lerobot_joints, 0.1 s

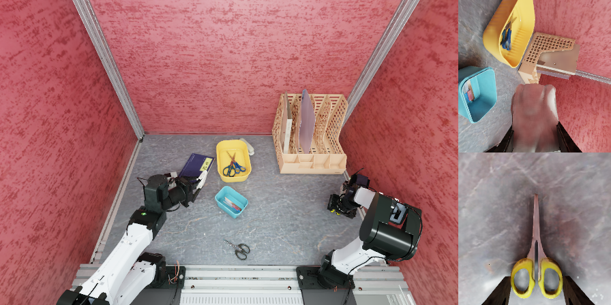R joints -27 93 45 -27 -1 -2, 271 -441 14, 23 -11 -97, -42 -91 0, 51. L joints -12 49 29 0 31 -89, 279 160 217, 68 -67 -31, 35 -8 93, 37. Camera -125 58 885, 64 -1 -77, 0 -100 2
{"right_j1.pos": -26.9, "right_j2.pos": 93.0, "right_j3.pos": 44.5, "right_j4.pos": -26.9, "right_j5.pos": -0.7, "right_j6.pos": -1.9, "right_grip.pos": 55, "left_j1.pos": -11.8, "left_j2.pos": 49.5, "left_j3.pos": 28.7, "left_j4.pos": -0.2, "left_j5.pos": 30.9, "left_j6.pos": -89.5, "left_grip.pos": 40}

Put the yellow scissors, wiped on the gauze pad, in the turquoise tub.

{"right_j1.pos": -27.1, "right_j2.pos": 92.9, "right_j3.pos": 45.2, "right_j4.pos": -28.5, "right_j5.pos": -0.9, "right_j6.pos": -2.3, "right_grip.pos": 10, "left_j1.pos": -11.8, "left_j2.pos": 49.5, "left_j3.pos": 28.7, "left_j4.pos": -0.2, "left_j5.pos": 30.9, "left_j6.pos": -89.5, "left_grip.pos": 0}
